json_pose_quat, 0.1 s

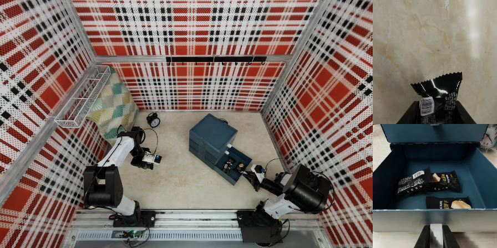R 216 -292 39, 61 70 -37, 75 -67 -2, 14. L 250 274 100, -5 -17 -98, -98 22 1, 40. Camera -120 49 895, 64 0 -77, 0 -100 0
{"right": {"position": [0.216, -0.292, 0.039], "rotation": [0.236, -0.759, -0.333, -0.508], "gripper": 0.014}, "left": {"position": [0.250, 0.274, 0.100], "rotation": [0.071, 0.623, -0.777, 0.052], "gripper": 0.040}}

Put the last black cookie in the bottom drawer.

{"right": {"position": [0.216, -0.293, 0.039], "rotation": [0.235, -0.759, -0.334, -0.508], "gripper": 0.000}, "left": {"position": [0.246, 0.262, 0.101], "rotation": [0.074, 0.633, -0.768, 0.056], "gripper": 0.037}}
